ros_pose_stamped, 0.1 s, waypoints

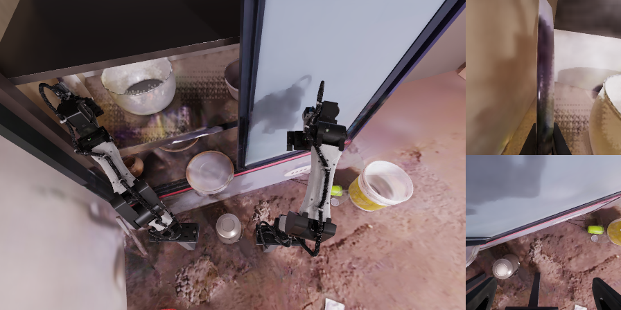R 272 -275 760, 49 -2 -87, -1 -100 1, 94. L 357 531 874, 81 58 -5, 58 -81 11, 12. Camera -173 -33 1393, 52 2 -85, 3 -100 0
right_pose: {position: {x: 0.2717, y: -0.2753, z: 0.7596}, orientation: {x: 0.967, y: -0.002, z: 0.256, w: 0.007}}
right_gripper: {position: 0.0939}
left_pose: {position: {x: 0.3567, y: 0.5306, z: 0.8738}, orientation: {x: -0.675, y: -0.259, z: -0.669, w: 0.172}}
left_gripper: {position: 0.0119}

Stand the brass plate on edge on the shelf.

right_pose: {position: {x: 0.2716, y: -0.2752, z: 0.7598}, orientation: {x: 0.967, y: -0.002, z: 0.256, w: 0.007}}
right_gripper: {position: 0.0940}
left_pose: {position: {x: 0.3557, y: 0.5346, z: 0.8631}, orientation: {x: -0.688, y: -0.261, z: -0.655, w: 0.173}}
left_gripper: {position: 0.0000}
